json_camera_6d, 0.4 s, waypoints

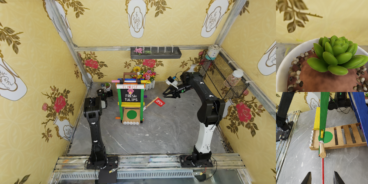R 190 20 803, -89 38 25, 0 -56 83, 31. L -313 -26 1134, -5 -57 82, 100 -4 3, 92. Camera 889, -1 -65 -76
{"right": {"position": [0.190, 0.020, 0.803], "rotation": [-0.454, -0.741, -0.495, 0.001, -0.556, 0.831], "gripper": 0.031}, "left": {"position": [-0.313, -0.026, 1.134], "rotation": [-0.014, -0.822, -0.569, 0.999, -0.039, 0.031], "gripper": 0.092}}

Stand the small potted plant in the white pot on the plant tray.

{"right": {"position": [0.190, 0.020, 0.803], "rotation": [-0.454, -0.742, -0.493, 0.002, -0.554, 0.833], "gripper": 0.032}, "left": {"position": [-0.311, -0.030, 1.135], "rotation": [-0.024, -0.826, -0.563, 0.999, -0.044, 0.023], "gripper": 0.076}}
